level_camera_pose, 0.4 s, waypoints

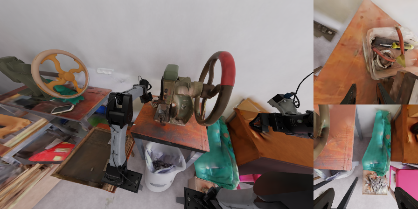R 461 325 207, 8 88 47, 98 1 -20, 92. L -74 535 611, 18 85 50, 92 -32 21, 31. Camera 644, 0 69 72, 100 0 0
R615581302508588547598501480092 L482634403518585550592468521031

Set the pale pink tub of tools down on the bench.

L484635407518583552592466521031
